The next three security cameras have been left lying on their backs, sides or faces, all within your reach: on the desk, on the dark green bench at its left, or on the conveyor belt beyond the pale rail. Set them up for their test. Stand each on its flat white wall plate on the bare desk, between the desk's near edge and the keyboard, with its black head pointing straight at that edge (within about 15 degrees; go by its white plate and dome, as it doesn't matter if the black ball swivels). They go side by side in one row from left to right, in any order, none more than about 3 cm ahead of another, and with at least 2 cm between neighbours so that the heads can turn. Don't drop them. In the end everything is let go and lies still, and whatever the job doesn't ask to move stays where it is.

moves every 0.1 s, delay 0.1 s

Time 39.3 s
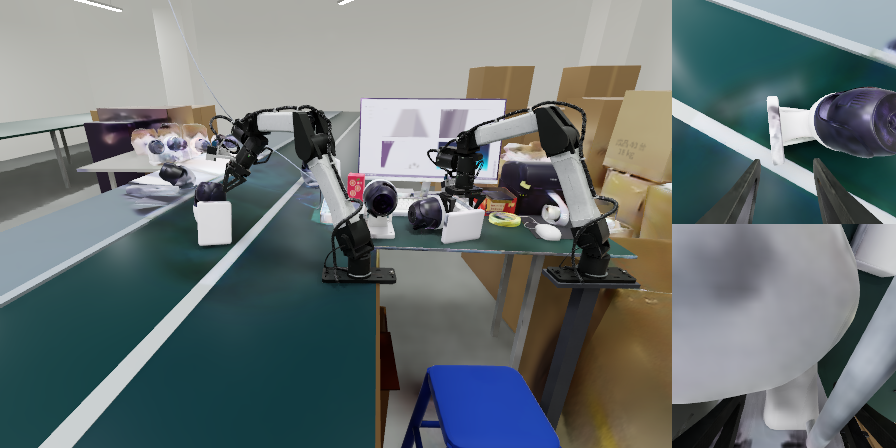C521 R603600533500600498595501531088 L407575529440577479470502595054

R500502501
R500502501
R499502500
R499502500
hold
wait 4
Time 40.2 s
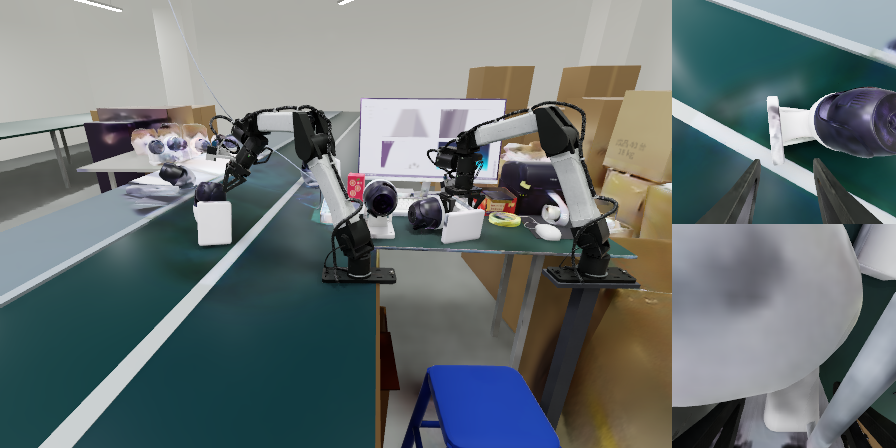C521 R603600534499600498595502531088 L407575529440577479470502595054

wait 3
R501501499499500500460
R501501499499500500460
R501501499499500500460
R501501499500500499460
R501501499500500499460
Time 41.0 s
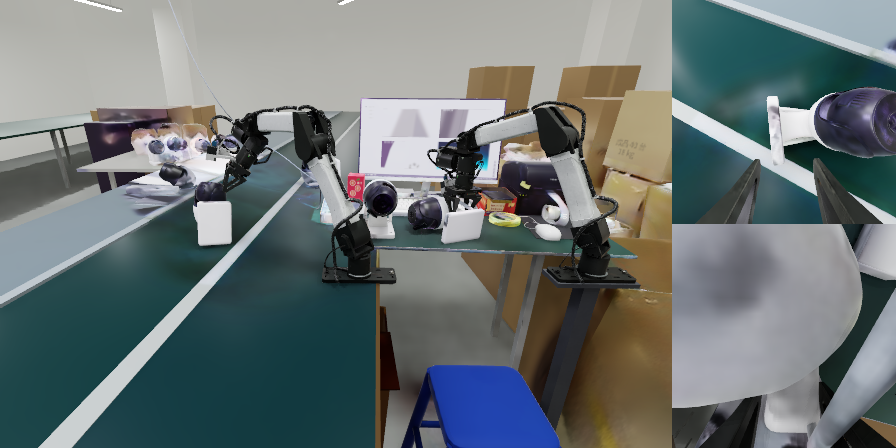C521 R603600534498600497595503531057 L407575529440577479470502595054

R501501499500500499460
R504496496499500498490
R506492493498500497490
R503477489495498500490
R500463485493496502490
R478436511506493521490
R453412541521491542490
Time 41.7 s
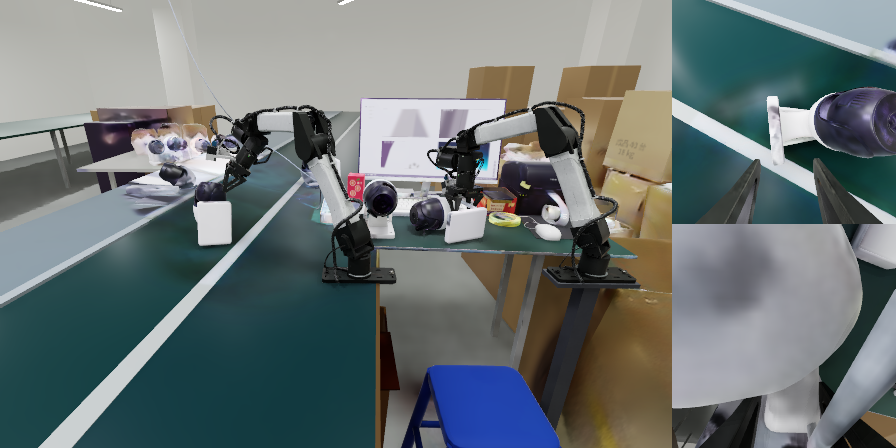C521 R604598531500600492594502533057 L407575529440577479470502595054

R455412551529491553490
R464411551534491557490
R471417538535488554490
R470426528534484551490
R463433523536480549490
